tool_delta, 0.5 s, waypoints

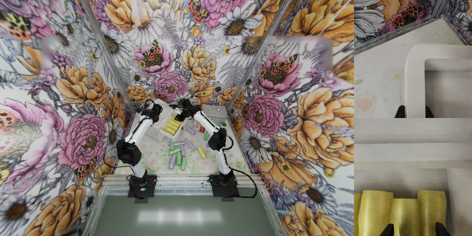R 3 683 588, -58 74 33, 50 1 87, 45. L -257 638 515, -59 68 44, 50 -12 86, 17. Camera 901, 1 76 65, 100 -1 0

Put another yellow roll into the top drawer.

R496489414499496502518 L500500500500500500486
